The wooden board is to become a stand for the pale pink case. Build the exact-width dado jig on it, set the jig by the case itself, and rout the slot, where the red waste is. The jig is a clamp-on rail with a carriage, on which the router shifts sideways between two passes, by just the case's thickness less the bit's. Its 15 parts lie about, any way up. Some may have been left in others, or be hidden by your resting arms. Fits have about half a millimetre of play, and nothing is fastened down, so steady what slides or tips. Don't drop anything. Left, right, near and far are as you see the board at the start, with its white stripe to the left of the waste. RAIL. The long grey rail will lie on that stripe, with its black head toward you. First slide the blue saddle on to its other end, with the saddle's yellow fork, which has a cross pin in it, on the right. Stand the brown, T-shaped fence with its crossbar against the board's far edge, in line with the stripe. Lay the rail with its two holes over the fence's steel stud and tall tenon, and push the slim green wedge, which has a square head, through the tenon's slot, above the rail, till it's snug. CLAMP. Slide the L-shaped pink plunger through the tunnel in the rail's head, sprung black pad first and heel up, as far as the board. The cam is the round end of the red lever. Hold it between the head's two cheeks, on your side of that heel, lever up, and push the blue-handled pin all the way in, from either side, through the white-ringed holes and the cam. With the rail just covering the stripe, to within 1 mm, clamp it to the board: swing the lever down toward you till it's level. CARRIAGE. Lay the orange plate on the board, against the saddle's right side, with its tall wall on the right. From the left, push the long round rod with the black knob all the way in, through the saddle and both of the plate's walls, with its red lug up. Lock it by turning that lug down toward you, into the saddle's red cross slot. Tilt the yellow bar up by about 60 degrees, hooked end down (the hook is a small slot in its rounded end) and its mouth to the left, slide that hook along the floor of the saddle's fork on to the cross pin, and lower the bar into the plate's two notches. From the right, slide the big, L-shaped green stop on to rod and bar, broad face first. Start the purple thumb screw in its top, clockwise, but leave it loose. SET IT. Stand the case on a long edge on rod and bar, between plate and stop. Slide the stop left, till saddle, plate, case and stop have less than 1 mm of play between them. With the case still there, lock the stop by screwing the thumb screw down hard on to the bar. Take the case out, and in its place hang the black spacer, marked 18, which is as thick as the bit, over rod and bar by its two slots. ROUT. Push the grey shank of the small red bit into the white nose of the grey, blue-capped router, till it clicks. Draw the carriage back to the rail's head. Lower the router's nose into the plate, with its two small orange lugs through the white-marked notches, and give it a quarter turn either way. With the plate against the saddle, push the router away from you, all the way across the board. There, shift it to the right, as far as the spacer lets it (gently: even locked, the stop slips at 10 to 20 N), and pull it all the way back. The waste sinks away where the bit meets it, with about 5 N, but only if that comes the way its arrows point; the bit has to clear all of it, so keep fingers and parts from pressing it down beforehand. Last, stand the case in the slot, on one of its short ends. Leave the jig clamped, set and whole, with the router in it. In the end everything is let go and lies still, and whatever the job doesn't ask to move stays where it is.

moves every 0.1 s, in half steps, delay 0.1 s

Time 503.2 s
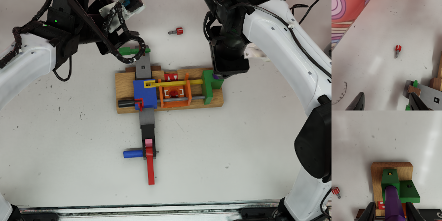C571 R539682338500600501508501400040 L485682368560562551551519416054

R521432487499470504500 L353550604459394500500
R544446479499440506500 L347550597463394499500
R560464477503414505500 L338548585466392496500
R558460477510400508500 L331546576470390497500
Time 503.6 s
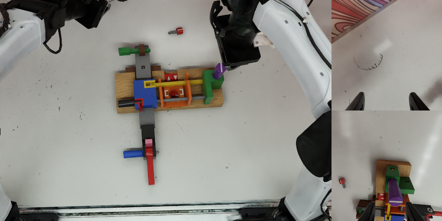C571 R542674338500600501522501402040 L464685385532571563586506449054

R547462480516390508500 L326544561476390496500
R538468489521384509500 L323542552481390497500
R536476495522384507500 L319540536485390498500
R537480501526382506500 L316538529487390499500
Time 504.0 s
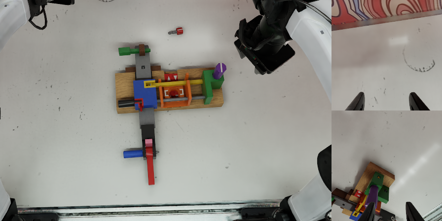C571 R553672335498600504565504424040 L439687396502576565600500497054

R536480504528382504500 L312534513494390499500
R534480506531382501500 L311532503497388503500
R535482508533382498500 L329530491499400504500
R535486508533382494500 L350528483501410506500
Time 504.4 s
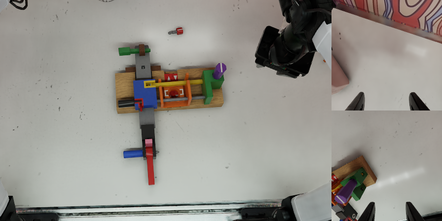C571 R562672333496600508595506469040 L413688400472576558589498546054

R539504509535386491500 L372528474502422508500
R542520510535392491500 L384524473502428510500
R531494507538432497500 L388522472503434512500
R519458510544470502500 L390520469503436512500
